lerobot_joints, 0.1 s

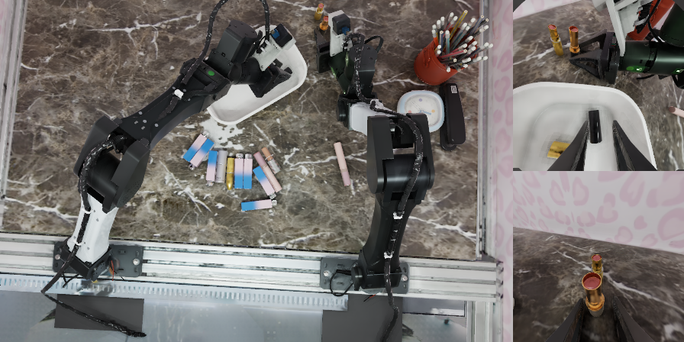R joints 7 133 67 46 -15 -5, 570 -190 16, 86 36 -35, 39 -92 -1, 38. L joints -34 134 100 -13 26 6, 454 -89 53, 26 -72 -65, -81 -53 27, 34. Camera 130 -51 998, 10 0 -100, 6 -100 0
{"right_j1.pos": 6.6, "right_j2.pos": 133.5, "right_j3.pos": 67.0, "right_j4.pos": 46.2, "right_j5.pos": -14.6, "right_j6.pos": -5.5, "right_grip.pos": 41, "left_j1.pos": -34.2, "left_j2.pos": 133.9, "left_j3.pos": 100.0, "left_j4.pos": -12.6, "left_j5.pos": 26.4, "left_j6.pos": 5.9, "left_grip.pos": 36}

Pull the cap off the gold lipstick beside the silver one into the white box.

{"right_j1.pos": 6.1, "right_j2.pos": 131.0, "right_j3.pos": 63.8, "right_j4.pos": 46.4, "right_j5.pos": -14.8, "right_j6.pos": -5.4, "right_grip.pos": 42, "left_j1.pos": -34.1, "left_j2.pos": 130.6, "left_j3.pos": 104.5, "left_j4.pos": -21.9, "left_j5.pos": 25.1, "left_j6.pos": 6.1, "left_grip.pos": 37}
